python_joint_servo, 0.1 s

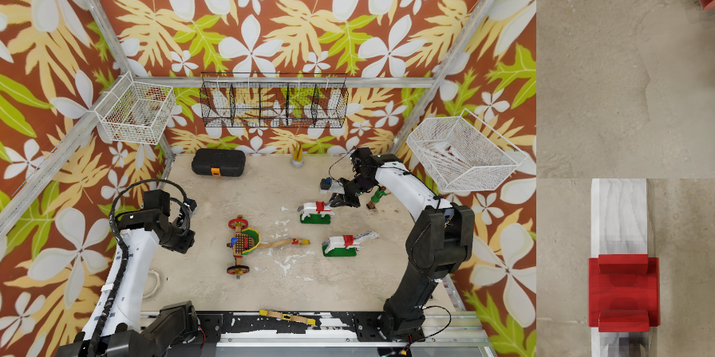R joints 7 110 95 -69 -28 -79, 372 -179 131, 2 47 -88, 100 -4 0, 17. L joints 11 66 57 -67 8 31, 221 324 140, 24 -9 -97, -35 -94 0, 32. Camera -50 65 799, 63 0 -78, 0 -100 0
right.servo_j([0.125, 1.921, 1.656, -1.210, -0.484, -1.380])
right.gripper.move(0.017)
left.servo_j([0.200, 1.150, 0.988, -1.174, 0.145, 0.538])
left.gripper.move(0.032)

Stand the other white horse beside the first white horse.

right.servo_j([0.034, 1.817, 1.569, -1.293, -0.528, -1.562])
right.gripper.move(0.000)
